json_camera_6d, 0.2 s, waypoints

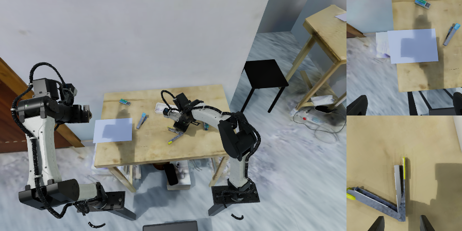R 29 61 1023, -27 39 88, 44 -76 48, 38. L -388 2 775, 1 9 100, 100 -4 -1, 94. Camera 959, -2 -55 -84
{"right": {"position": [0.029, 0.061, 1.023], "rotation": [-0.859, -0.511, -0.035, 0.436, -0.764, 0.475], "gripper": 0.038}, "left": {"position": [-0.388, 0.002, 0.775], "rotation": [-0.043, -0.995, 0.090, 0.999, -0.044, -0.008], "gripper": 0.094}}

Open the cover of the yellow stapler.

{"right": {"position": [0.026, 0.065, 1.024], "rotation": [-0.864, -0.503, -0.037, 0.421, -0.760, 0.494], "gripper": 0.038}, "left": {"position": [-0.388, 0.002, 0.775], "rotation": [-0.043, -0.995, 0.090, 0.999, -0.044, -0.008], "gripper": 0.094}}
